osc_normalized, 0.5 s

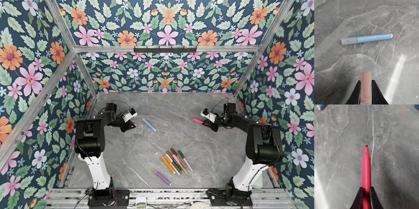R 408 -246 76, 38 59 -71, 87 -49 6, 14. L 402 221 56, 22 -66 -72, -85 -49 18, 14. Camera -113 57 903, 64 1 -77, 0 -100 -1

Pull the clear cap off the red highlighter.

[0.162, -0.240, -0.084, 0.067, 0.043, -0.220, 1.00, 0.191, 0.234, -0.074, 0.036, -0.111, 0.227, 1.00]
